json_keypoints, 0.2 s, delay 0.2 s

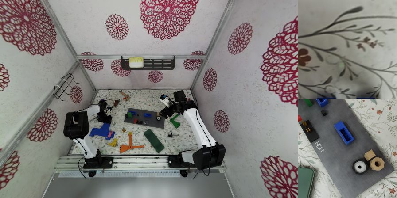R 301 -178 245, 38 48 -79, 73 -68 -7, 86. L 324 321 15, 0 0 -100, -20 -98 0, 50. Camera -118 -61 887, 64 -1 -77, -1 -100 0
{"right": {"points": [255.6, -236.2, 340.1, 262.4, -141.8, 249.2, 339.7, -214.3, 241.8]}, "left": {"points": [323.5, 320.3, 135.2, 316.4, 286.3, 15.1, 330.7, 355.1, 15.3]}}

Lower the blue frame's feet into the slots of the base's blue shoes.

{"right": {"points": [318.2, -207.1, 338.6, 299.7, -111.6, 250.6, 393.3, -161.0, 241.4]}, "left": {"points": [323.5, 320.3, 135.2, 320.7, 307.1, 15.1, 326.3, 334.2, 15.2]}}
